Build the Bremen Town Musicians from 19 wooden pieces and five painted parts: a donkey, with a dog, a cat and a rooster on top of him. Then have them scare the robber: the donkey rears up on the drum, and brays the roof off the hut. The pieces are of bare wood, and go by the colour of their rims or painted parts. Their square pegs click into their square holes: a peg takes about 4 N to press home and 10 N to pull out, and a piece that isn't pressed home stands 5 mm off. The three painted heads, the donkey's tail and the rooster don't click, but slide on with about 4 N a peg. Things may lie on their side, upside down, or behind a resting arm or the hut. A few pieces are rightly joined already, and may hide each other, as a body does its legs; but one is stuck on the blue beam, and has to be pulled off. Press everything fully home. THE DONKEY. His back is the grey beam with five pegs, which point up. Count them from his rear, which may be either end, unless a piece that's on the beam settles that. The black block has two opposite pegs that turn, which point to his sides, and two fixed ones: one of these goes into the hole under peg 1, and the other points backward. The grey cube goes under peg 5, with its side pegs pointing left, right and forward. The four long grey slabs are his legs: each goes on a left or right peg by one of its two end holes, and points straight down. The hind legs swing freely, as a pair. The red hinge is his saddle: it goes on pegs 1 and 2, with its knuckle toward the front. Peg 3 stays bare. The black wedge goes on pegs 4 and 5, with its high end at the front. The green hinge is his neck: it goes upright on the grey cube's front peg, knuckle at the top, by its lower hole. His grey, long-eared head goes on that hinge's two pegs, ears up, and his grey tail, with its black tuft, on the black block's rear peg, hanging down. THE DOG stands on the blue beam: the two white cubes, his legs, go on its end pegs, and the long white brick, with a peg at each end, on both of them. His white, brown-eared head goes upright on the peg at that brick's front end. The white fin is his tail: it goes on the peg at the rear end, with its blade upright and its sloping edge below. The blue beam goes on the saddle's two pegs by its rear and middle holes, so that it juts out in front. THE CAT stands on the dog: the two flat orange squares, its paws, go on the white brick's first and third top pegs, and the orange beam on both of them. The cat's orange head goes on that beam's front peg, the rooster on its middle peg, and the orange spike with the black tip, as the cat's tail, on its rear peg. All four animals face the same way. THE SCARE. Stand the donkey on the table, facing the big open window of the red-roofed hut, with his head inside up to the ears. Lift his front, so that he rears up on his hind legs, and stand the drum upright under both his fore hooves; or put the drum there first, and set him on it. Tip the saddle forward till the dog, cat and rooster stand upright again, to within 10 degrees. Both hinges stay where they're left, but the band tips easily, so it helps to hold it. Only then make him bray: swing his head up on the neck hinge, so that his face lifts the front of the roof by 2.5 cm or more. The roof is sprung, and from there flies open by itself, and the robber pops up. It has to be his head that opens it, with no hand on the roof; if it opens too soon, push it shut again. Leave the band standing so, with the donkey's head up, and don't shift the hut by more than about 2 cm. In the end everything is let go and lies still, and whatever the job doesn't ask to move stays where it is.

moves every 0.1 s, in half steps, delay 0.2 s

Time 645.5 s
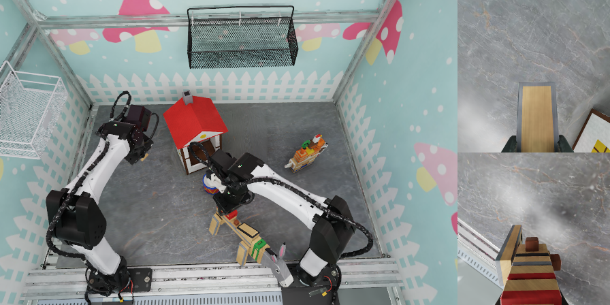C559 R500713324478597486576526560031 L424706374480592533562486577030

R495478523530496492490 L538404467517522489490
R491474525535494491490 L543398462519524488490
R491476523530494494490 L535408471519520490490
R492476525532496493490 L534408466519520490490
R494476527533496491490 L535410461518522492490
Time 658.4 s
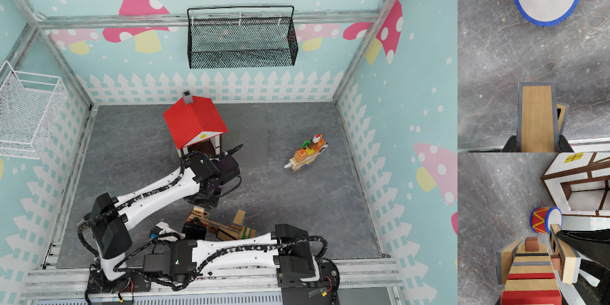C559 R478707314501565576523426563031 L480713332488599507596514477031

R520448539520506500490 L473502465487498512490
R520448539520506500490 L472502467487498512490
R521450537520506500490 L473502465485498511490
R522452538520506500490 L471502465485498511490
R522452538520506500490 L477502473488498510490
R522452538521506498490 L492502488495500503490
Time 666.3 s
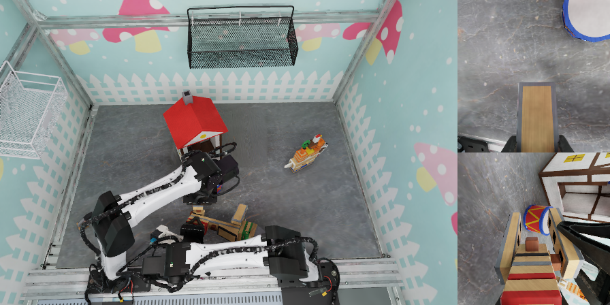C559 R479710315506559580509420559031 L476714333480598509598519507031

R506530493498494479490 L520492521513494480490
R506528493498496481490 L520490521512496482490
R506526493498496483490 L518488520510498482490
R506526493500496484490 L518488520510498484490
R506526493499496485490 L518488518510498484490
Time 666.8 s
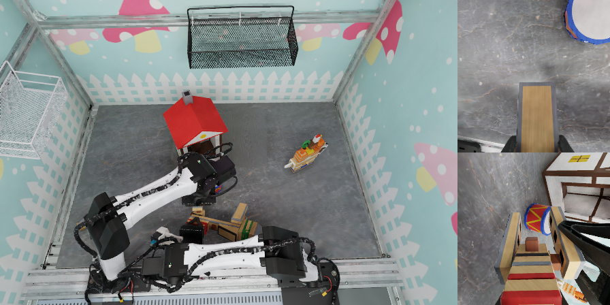C559 R479711315507559580504419559031 L476714333483598509598516511031

R506526493499498485490 L518488518512498484490
R506526493499498485490 L518488518512498484490
R506526493499498485490 L518488518512498484490
R506526493499498485490 L517488518512500484490
R506526493499498485490 L517488518510500484490
R503524495499498487490 L517488518510500484490
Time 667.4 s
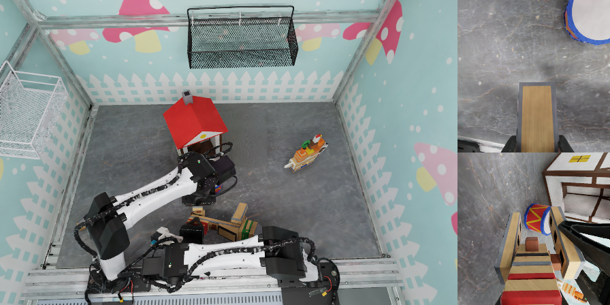C559 R479712315507559580503419559031 L476714333484598509598515512031

R503516495498498491490 L517488518510500484490
R503506497 L517488518512500484490
R503502497 L517488518512500484490
R503502497 L515490518509500488490
R503502497 L515492518508500490490
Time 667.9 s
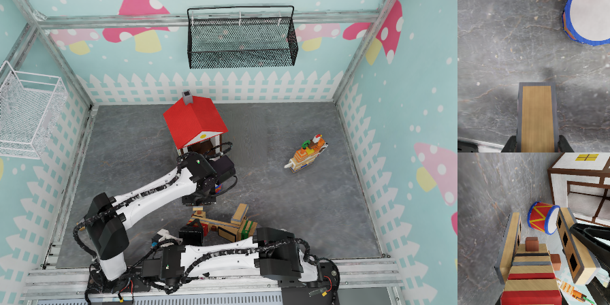C559 R479714315510559580499419559031 L477714333485598510598514512031

R503502497 L513494515506500489490
R503502497 L513494515506500489490
R503502497 L513494515508500490490
R502502498 L513494515508500490490
L513494515508500490490
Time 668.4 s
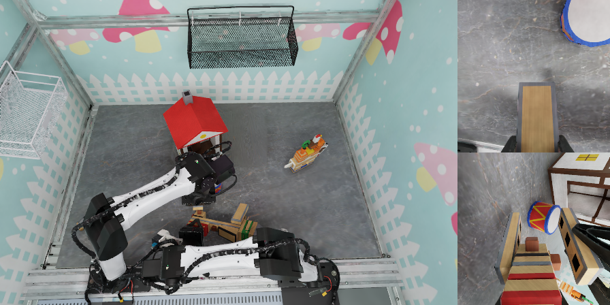C559 R479714315510559580498419559031 L477714333486598510598513512031

L513494515508500490490
L513494515508500492490
L513494515506500491490
L510498510508500492490
L507502506510500492490
L506504501512500492490
L507502504514500491490
L514498509518498485490
L520498513523498480490
L521498517523498480490
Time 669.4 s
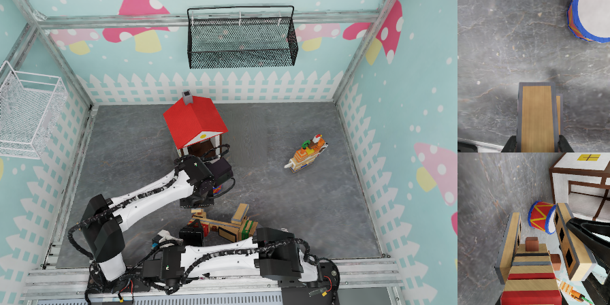C559 R480715315510559580497420559031 L475716331486598510598513513031

L522496519523498480490
L524494522518498482490
L520494521514498485490
L518492520513498487490
L517492518511498488490
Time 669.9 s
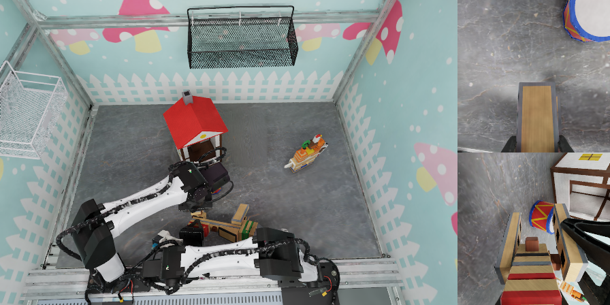C559 R480715315510559580497420560031 L475717331491598515599507515031

L515492516510498490490
L515492516510498490490
L515492516510500490490
L515492518510500490490
L515492518510500490490
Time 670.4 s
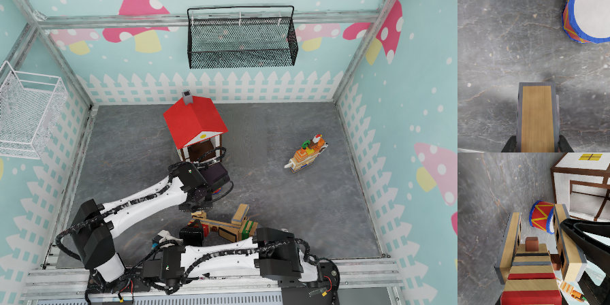C559 R480715315510559580497420560031 L475717331491598515599506515031

L515492516510500490490
L515492516510500490490
L515492516510500490490
L515492516510500490490
L515492516510500490490
L511492515508500492490
L510494512508500493490
L510494512508500493490
L510494510508500493490
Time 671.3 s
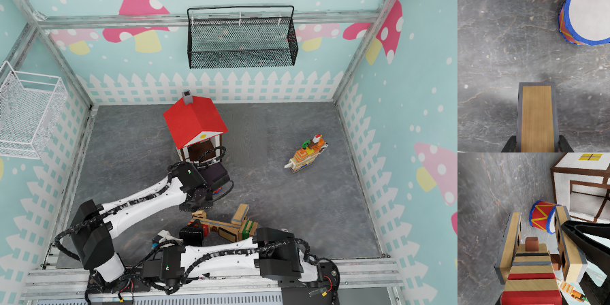C559 R480715315510559580497420560031 L476717332493598517599504515031

L510494512508500493490
L510494512508500493490
L510494512508500493490
L510494510508500493490
L510494510508500493490
L508494510507500495490
L506494510505500497490
L504496509
L504496509505500497490
L507498504
L509502498503502497490
L509502498
L512502501
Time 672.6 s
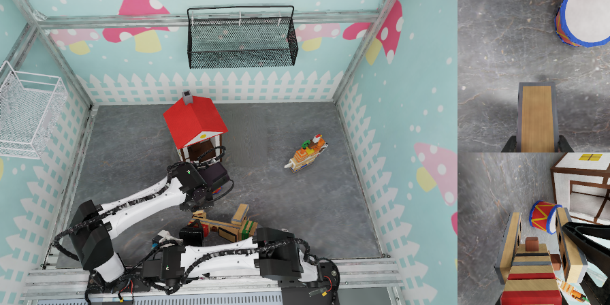C559 R480715315510559580497420560031 L477717332494598517599503516031

L516500503503502495490
L516500503503502495490
L516500503504502493490
L513500507503502495490
L508500508503500495490
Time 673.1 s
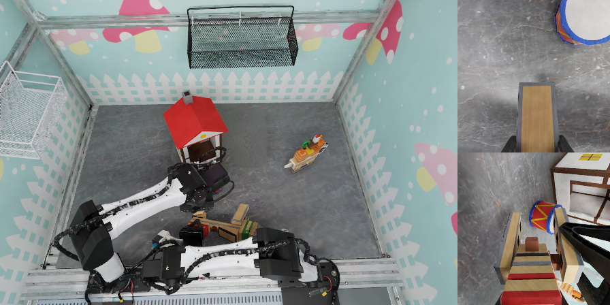C559 R480715315510559580497420560031 L477717331494598517599503515031

L509500506
L509500506
L507500506
L507500506
L507500506
L507500504
L507500504
L507500504
L507500504
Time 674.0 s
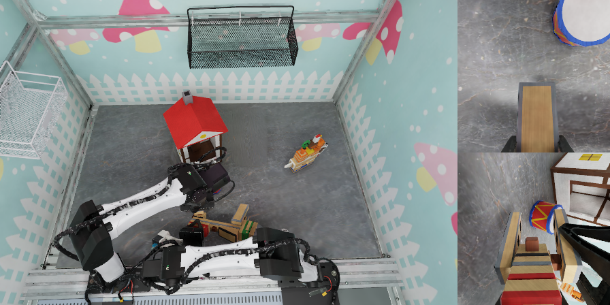C559 R480715315510559580497420560031 L477717332495598518599502515031

L505500503
L505500503
L505500503
L506500501
L506500501
L506500501
L503500503
L503500503
L503500503
L504498501
L504498501
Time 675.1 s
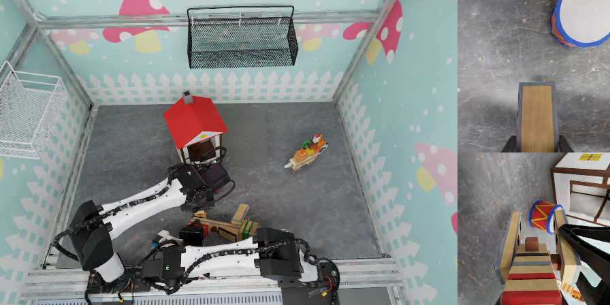C559 R480715315510559580497420560031 L478718332496598519599501515031

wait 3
R500498502502500498490
R497496503504498499490
R497494503506498499490
R499492506508498500490
R499492506508498500490
R499492506506498499490
R499496504
R498498502
hold
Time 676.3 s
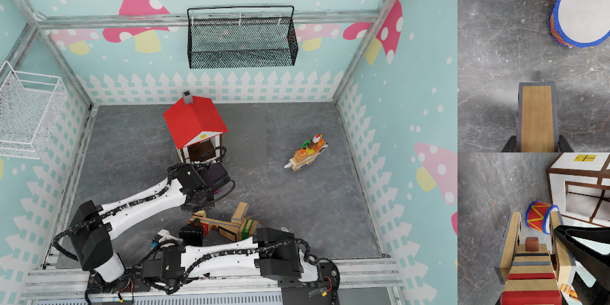C559 R480714315510557581497418558031 L478717332497598519599501515031

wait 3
R501490506507500497490 L496506491495502503490
R502484509511498496490 L491512484490502508490
R502480511513498495490 L489516477486502509490
R501476515515498495490 L488518473483502511490
R500470516518496494490 L490522471483504511490
R500470516520496494490 L490522471483504511490
R504468519522496493490 L489526467481504512490
R505466524524494491490 L488528463479506514490
R505466522524494491490 L486528462479506514490
R505466522524496491490 L486528462479506514490
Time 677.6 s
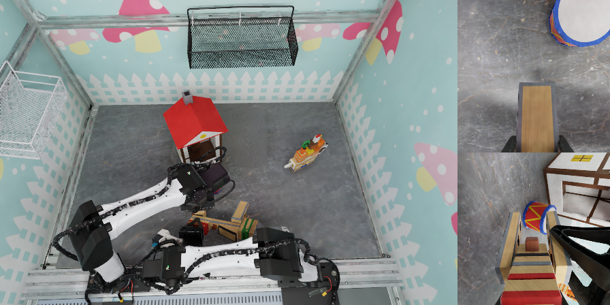C559 R480713316509556582496418557031 L478717332497598518599500515031

R504468519522496493490 L485528464481506514490
R502466519519498496490 L485528466482504515490
R500464520518498500490 L485528468482502515490
R500464520518498500490 L485528468482502515490
R500464518518498500490 L485528468482502515490
R500466518518498500490 L485528468482504515490
R500464518518498500490 L485528468482504515490
R500464520518498500490 L484528470482504515490
R500464520518498500490 L484528470482502515490
R500466520518498500490 L484528470483502513490
R500466520518498500490 L484528470483502513490
R499476514513498499490 L487522477487502512490
R500484510508500500490 L490518481490502508490
R500488508506500499490 L491516484490502508490
R501494504504500499490 L492514488492502507490
R502498502502500498490 L494512490495500505490
R500504500500500498490 L495510493497500505490
R502510498497502497490 L497506497
R503514495495502497490 L498504500499500504490
R503514495495502497490 L498504500
R503514497495502497490 L498504500
R503514497495502497490 L498504498
R503514497495502497490 L500504498
R503514497495502497490 L498504498
R503514497495502497490 L498504498
R503514497495502497490 L498504498
R503514497495502497490 L498504500
R503514497 L498504500
R503512497 L500504500
R503512497 L500504500
R501512496
R501510496
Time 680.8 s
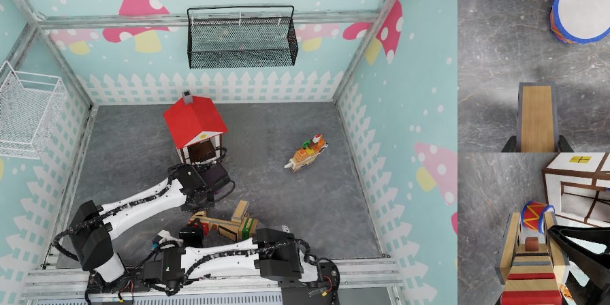C559 R480713315509555583495417556031 L478718331496598517599501514031

R501510496
R501510496
R500508498
R500508498
R500508500
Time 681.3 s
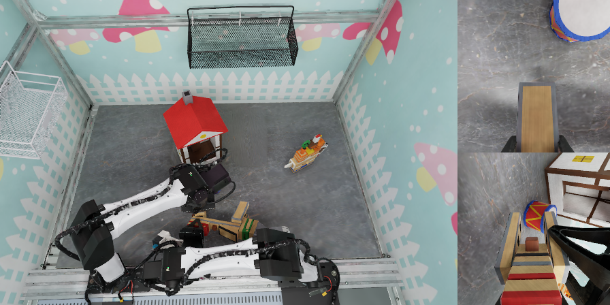C559 R480714315509556582495418557031 L478718331496599517599502514031

R500508498 L497498503
R500508498
R500508498
R502508500
R502508500
R500508498
R500508498
R500508498
R502508500 L500498500502500498518
R500508500 L500498500502500498518
R500508498 L500498502502500500516
R500506498
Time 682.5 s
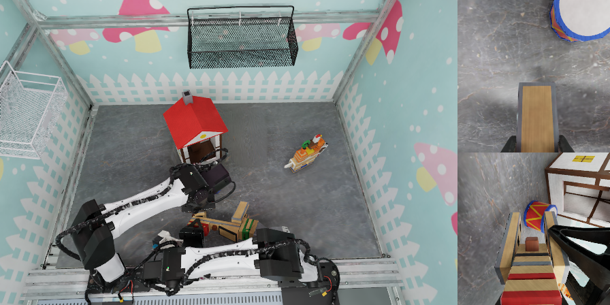C559 R480714315509556582495418557031 L478718331495599516599502514046

R500506500
R500506500 L501498504
R500506500 L503488503
R500506500 L504478501
R500506500 L505460497
R500506500 L504448493
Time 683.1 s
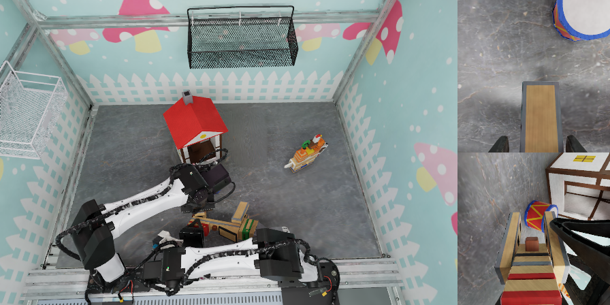C559 R480714315510556582495418557031 L478717331495599516599503514047

R500506500 L503436486
R500506500 L500428482
R500506498 L470438487498484500500
R500506500 L438452493497466503500
R500504500 L415474498497454503500
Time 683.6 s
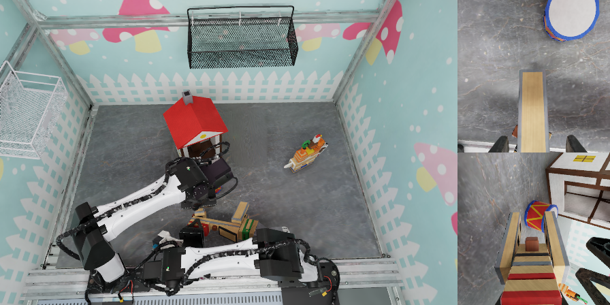C559 R480714315510556582495418557031 L480705330497598518599500514047

L404478508500446502500
L406486510504444501500
L408498510503444503500
L412506511503446505505
L415510514503446505505
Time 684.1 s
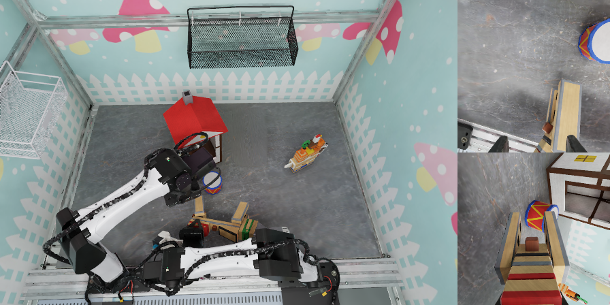C559 R480714315510556582495418557031 L465701332491598515591502541047

L415510512505446505500
L416512510505446505500
L416512510507446506500
L416514510507446506500
L416516508509446506505
